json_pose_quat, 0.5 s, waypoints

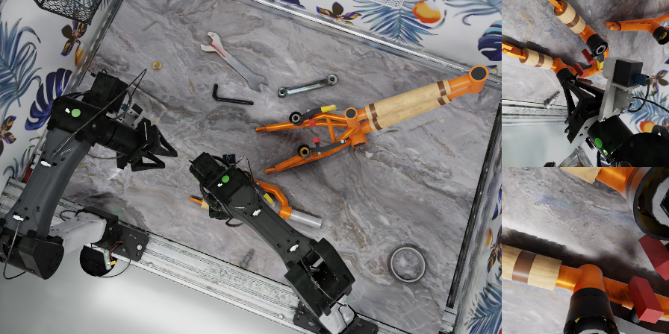R 166 27 78, -2 -1 -100, 40 -92 0, 21. L 197 190 230, 8 -69 -72, 66 -50 55, 39. Camera 15 -73 1181, 23 8 -97, 35 -94 0
{"right": {"position": [0.166, 0.027, 0.078], "rotation": [0.004, 0.979, 0.206, -0.008], "gripper": 0.021}, "left": {"position": [0.197, 0.190, 0.230], "rotation": [0.360, 0.862, 0.344, -0.096], "gripper": 0.039}}

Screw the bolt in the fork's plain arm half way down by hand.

{"right": {"position": [0.170, 0.028, 0.078], "rotation": [-0.001, 0.923, -0.386, -0.005], "gripper": 0.017}, "left": {"gripper": 0.040}}
